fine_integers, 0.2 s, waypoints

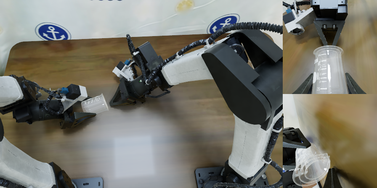R 255 96 12, -20 81 -55, 12 -54 -83, 0. L 238 167 30, 21 -86 -47, -97 -23 0, 52. Camera -5 45 608, 43 -6 -90, -8 -100 3
25505,9608,1194,-21442,-2469,1472,0,23780,16665,3017,17690,-13990,10638,5175

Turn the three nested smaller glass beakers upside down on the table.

25512,9599,1193,-21442,-2467,1471,0,23750,16657,3033,17693,-13987,10628,4490
